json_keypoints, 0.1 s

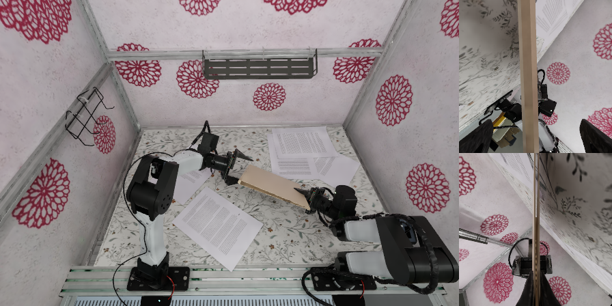R 287 -192 91, 71 65 -27, -59 33 -74, 6. L 352 2 135, -7 -93 -35, 57 -32 75, 91. Camera -167 57 832, 66 1 -75, 0 -100 -2
{"right": {"points": [201.4, -270.1, 123.4, 294.4, -196.6, 100.3, 278.8, -187.8, 80.8]}, "left": {"points": [360.5, 114.4, 176.5, 383.8, -15.8, 176.7, 320.4, 20.2, 92.8]}}

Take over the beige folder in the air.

{"right": {"points": [208.6, -269.9, 152.2, 302.2, -196.1, 134.7, 291.7, -189.3, 119.1]}, "left": {"points": [360.5, 146.9, 186.1, 387.1, 16.8, 183.5, 323.2, 55.2, 97.6]}}
